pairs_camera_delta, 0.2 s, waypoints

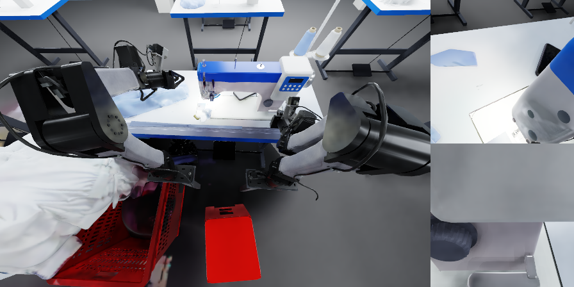R 311 -153 590, 8 -72 68, 100 5 -6, 0. L -165 -298 547, 66 -42 62, 75 38 -54, 42. Camera 561, -3 -41 -91

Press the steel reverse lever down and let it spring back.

R: position x=+0 y=+0 z=+0 | L: position x=-2 y=-17 z=-3 rotation rx=-10.3 ry=+13.1 rz=-1.0 grip=+1
